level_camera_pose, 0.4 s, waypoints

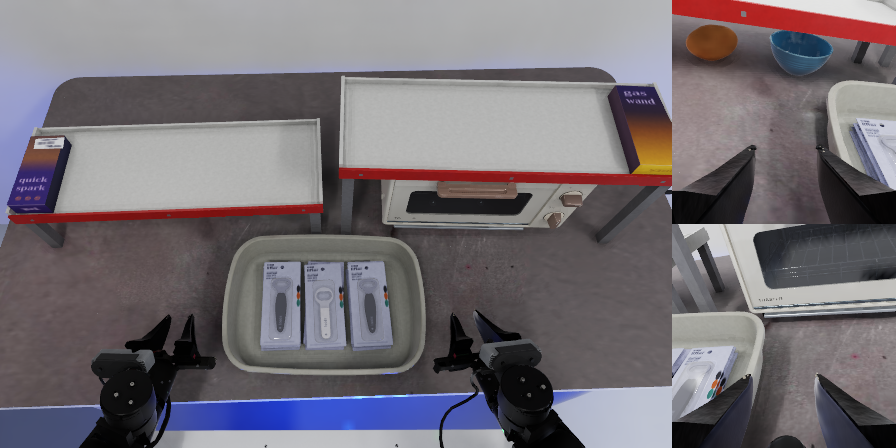R 215 756 240, -23 31 92, 96 21 17, 39. L -258 768 237, 10 33 94, 98 -17 -5, 37. Camera 873, 0 88 48, 100 0 0
R554689310477531592596521517039 L435692309510533594598483495037

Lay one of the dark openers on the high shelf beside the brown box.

R524694319494569573600503506036 L462691318500568573600498502036
